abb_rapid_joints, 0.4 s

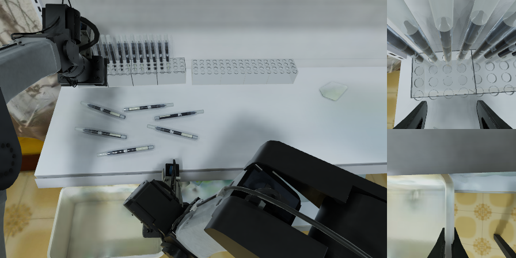R joints 51 117 45 10 15 50, 274 40 -67, 49 19 -85, 2 -98 -21, 7. L joints -1 136 110 -28 -2 0, 600 222 60, 60 1 -80, -1 -100 -2, 62. Camera 55 -2 561, 59 -5 -81, -6 -100 2
T_ROB_R: MoveAbsJ [51.1,117.2,44.9,10.2,15.0,49.6], vmax, fine, tool0;
T_ROB_R: g_MoveTo 6.8;
T_ROB_L: MoveAbsJ [-1.2,135.8,110.0,-27.7,-1.7,0.3], vmax, fine, tool0;
T_ROB_L: g_MoveTo 62.2;

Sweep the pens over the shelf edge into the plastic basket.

T_ROB_R: MoveAbsJ [50.4,120.0,47.6,9.7,16.9,48.7], vmax, fine, tool0;
T_ROB_R: g_MoveTo 0.0;
T_ROB_L: MoveAbsJ [-3.0,134.4,104.1,-24.0,-2.2,-1.4], vmax, fine, tool0;
T_ROB_L: g_MoveTo 61.6;
